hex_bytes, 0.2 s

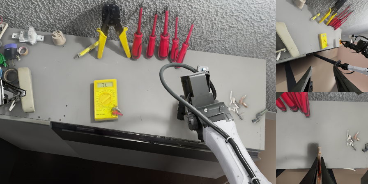R 160 938 285, 8 91 41, 99 -2 -13, 7. L -312 829 281, 70 67 24, 70 -71 -7, 50. Camera 1023, 0 94 33, 100 0 0

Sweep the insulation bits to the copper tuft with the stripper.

8017968328877F083BFFF80080080080080080073E
